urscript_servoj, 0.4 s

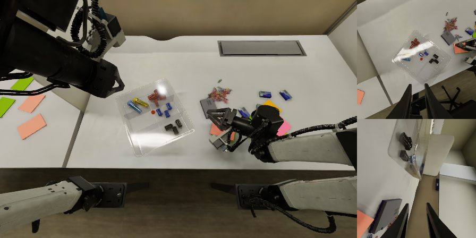R joints 14 95 14 62 -43 -110, 290 -116 82, 50 84 -23, 1 26 97, 33. L joints -29 83 101 -83 -2 -3, 268 165 293, 40 -18 -90, -43 -90 0, 25. Camera 57 5 554, 41 1 -91, 1 -100 -1
servoj([0.2524, 1.6646, 0.2528, 1.0882, -0.7557, -1.9180]) # right
rq_move(165) # right
servoj([-0.5132, 1.4415, 1.7660, -1.4440, -0.0302, -0.0573]) # left
rq_move(187) # left

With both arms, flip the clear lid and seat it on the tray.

servoj([0.2503, 1.6551, 0.2724, 1.1682, -0.7587, -1.8511]) # right
rq_move(162) # right
